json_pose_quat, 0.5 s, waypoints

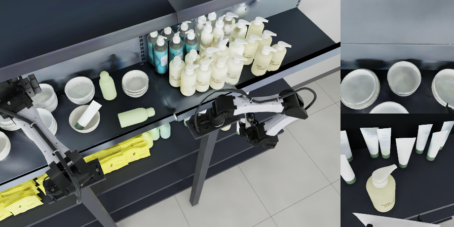R 55 -559 -261, 86 -24 -45, -26 -97 2, 37. L 277 352 309, 84 -2 -54, -2 -100 2, 92. Camera -516 156 1116, 48 -23 -84, -43 -90 0
{"right": {"position": [0.055, -0.559, -0.261], "rotation": [0.078, 0.844, -0.106, 0.521], "gripper": 0.037}, "left": {"position": [0.277, 0.352, 0.309], "rotation": [0.011, 0.879, -0.003, 0.477], "gripper": 0.092}}

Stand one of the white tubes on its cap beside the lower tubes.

{"right": {"position": [0.068, -0.552, -0.293], "rotation": [0.076, 0.821, -0.126, 0.551], "gripper": 0.000}}
